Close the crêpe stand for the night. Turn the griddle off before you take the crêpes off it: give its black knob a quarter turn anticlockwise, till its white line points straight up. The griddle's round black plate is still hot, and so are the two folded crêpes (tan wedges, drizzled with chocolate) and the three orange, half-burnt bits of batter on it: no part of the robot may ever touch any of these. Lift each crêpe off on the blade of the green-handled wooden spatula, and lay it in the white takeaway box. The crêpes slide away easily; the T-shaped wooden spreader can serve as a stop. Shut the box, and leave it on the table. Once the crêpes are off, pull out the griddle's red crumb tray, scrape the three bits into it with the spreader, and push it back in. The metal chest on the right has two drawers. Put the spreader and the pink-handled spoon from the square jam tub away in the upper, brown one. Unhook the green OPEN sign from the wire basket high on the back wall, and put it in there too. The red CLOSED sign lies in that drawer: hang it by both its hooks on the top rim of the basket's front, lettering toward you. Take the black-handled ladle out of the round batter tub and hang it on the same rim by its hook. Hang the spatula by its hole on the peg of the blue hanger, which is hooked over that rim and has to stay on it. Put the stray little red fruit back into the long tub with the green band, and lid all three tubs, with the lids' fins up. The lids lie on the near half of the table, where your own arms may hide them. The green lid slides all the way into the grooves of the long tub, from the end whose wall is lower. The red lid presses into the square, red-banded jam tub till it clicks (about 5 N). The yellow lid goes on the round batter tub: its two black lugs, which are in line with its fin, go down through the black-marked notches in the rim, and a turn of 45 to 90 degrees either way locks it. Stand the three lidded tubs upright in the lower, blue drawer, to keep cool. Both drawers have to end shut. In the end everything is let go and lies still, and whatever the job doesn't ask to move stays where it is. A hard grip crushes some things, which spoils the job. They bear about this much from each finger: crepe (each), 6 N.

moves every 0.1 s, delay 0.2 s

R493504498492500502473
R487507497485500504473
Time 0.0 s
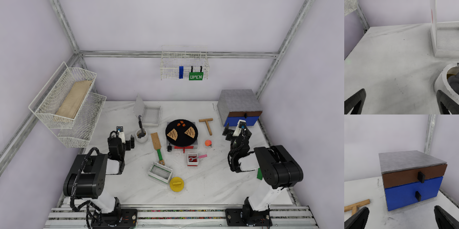C550 R591688391528506596596498472093 L427704382487538591599509510093

R481507496480500506485
R480502497478501508500
R481509495475502508500
R483518492471502508500
R483522488470502508500
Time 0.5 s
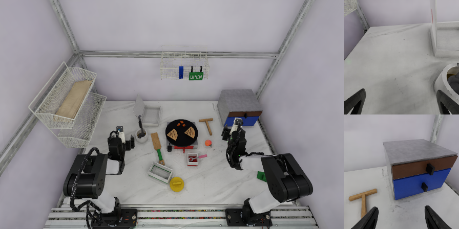C550 R583689391525527593597498475066 L427704382487538591599509510093

R484521486470502507500
R482517485471502508500
R481514485472502508500
R480515485471501508500
R479521483469501508500
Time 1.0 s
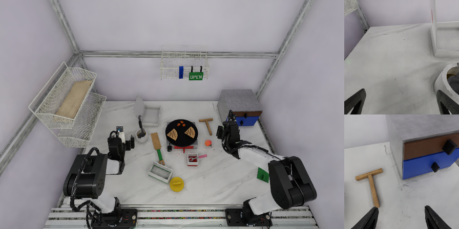C550 R576694389522558579597498475066 L427704382487538591599509510093

R479525481468500508500
R479524479468500508500
R479521479469500508500
R478518479469500508500
R478517478469500508500
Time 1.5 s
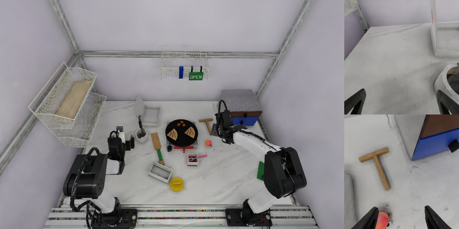C550 R568699387515582555597499475066 L427704382487539591599509510093

R478516476469500508500
R479515475470500507500
R481513475472500506500
R484510476475500505500
R490507477481501504500
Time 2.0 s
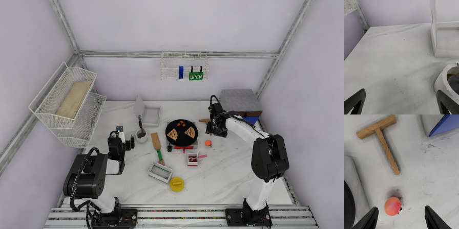C550 R560704385507596528597500476066 L427704382487539591599509510093

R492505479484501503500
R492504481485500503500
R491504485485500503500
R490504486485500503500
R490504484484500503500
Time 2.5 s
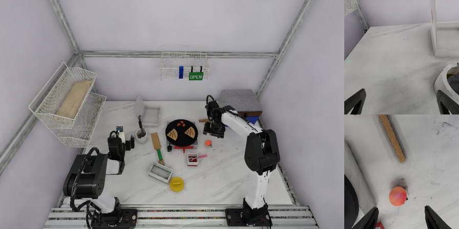C550 R556706382503599513597501475066 L427704382487539591599509510093

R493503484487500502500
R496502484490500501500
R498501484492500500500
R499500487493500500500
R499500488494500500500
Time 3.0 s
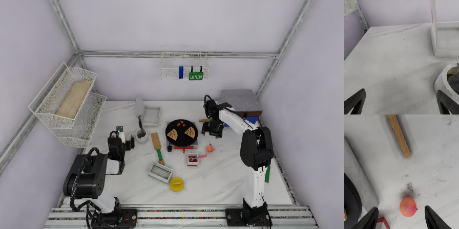C550 R555707381501600505597500475066 L427704382487539591599509510093

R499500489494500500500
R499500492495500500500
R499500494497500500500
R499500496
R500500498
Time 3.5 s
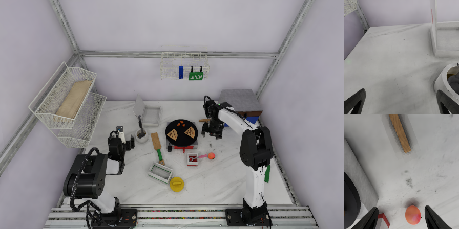C550 R554707379500600501597500476066 L427704382487539591599509510093

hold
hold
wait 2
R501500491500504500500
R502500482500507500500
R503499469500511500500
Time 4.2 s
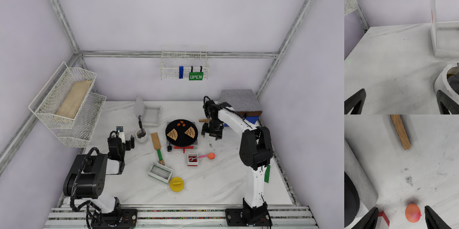C550 R554707378500600499597499475066 L427704382487539591599509510093

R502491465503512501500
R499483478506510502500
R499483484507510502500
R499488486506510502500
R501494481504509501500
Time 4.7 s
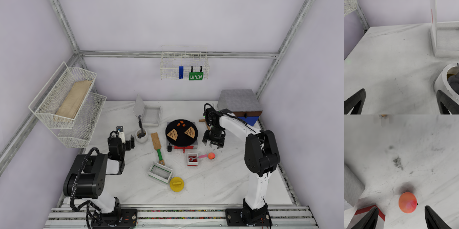C550 R555708367501600497593498464066 L427704382487539591599509510093

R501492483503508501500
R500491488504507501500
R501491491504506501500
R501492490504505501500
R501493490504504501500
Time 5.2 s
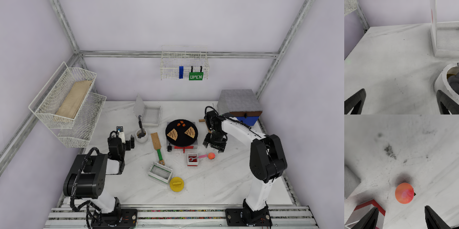C550 R555708360501600497589497455066 L427704382487539591599509510093

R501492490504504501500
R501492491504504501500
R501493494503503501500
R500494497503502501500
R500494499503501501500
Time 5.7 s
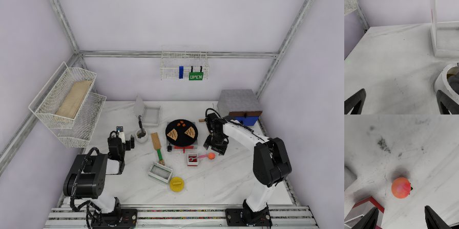C550 R555707357501600498587498451066 L427704382487539591599509510093

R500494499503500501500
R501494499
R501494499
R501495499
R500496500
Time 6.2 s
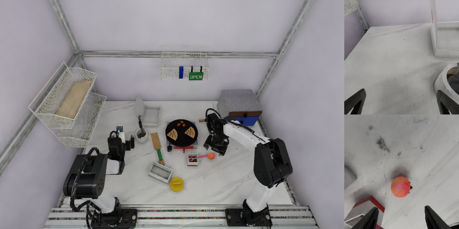C550 R555707356501600499587499450066 L427704382487539591599509510093

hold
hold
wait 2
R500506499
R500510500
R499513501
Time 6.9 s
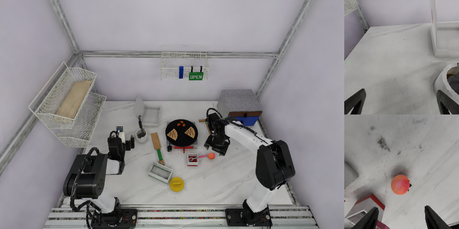C550 R555706356500600500587500450066 L427704382487539591599509510093

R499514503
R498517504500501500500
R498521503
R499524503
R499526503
